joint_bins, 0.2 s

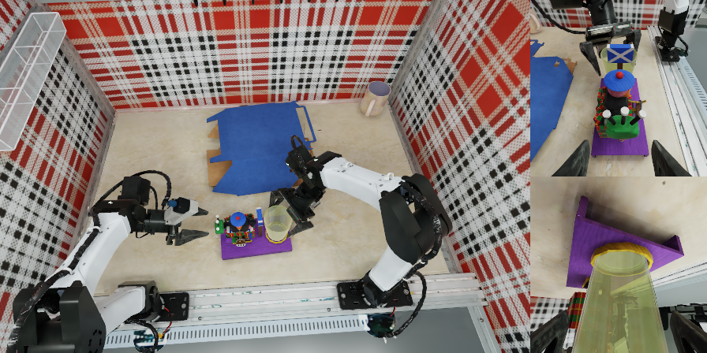R joints 32 98 63 -53 -39 92, 200 -59 97, -30 55 -78, -87 -50 -1, 94. L joints -1 67 38 -51 66 78, 180 148 166, 6 -92 -40, -100 -6 0, 57. Camera -111 3 874, 51 -3 -86, -6 -100 0

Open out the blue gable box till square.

122 125 139 110 123 121 255 141 145 151 102 124 152 158
